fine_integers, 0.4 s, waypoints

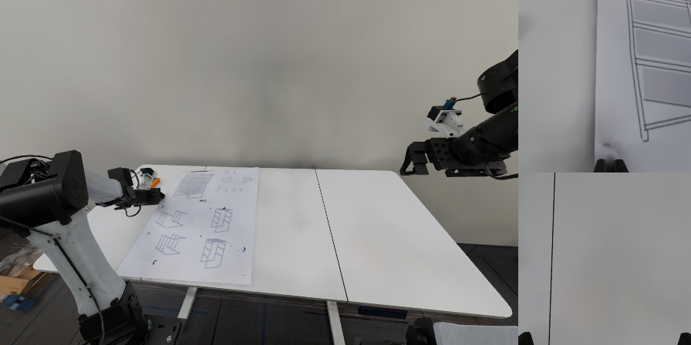R 282 -356 311, 48 -1 -88, -1 -100 1, 95. L 438 483 35, 72 -8 -69, 1 -99 12, 8. Camera -65 -14 567, 79 10 -61, 9 -100 -4
28237,-35621,31124,30362,-64,7802,9460,43793,48304,3450,27937,775,11897,784

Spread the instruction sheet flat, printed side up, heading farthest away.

28233,-35615,31135,30363,-62,7807,9460,43699,48279,3436,27933,773,11898,3430
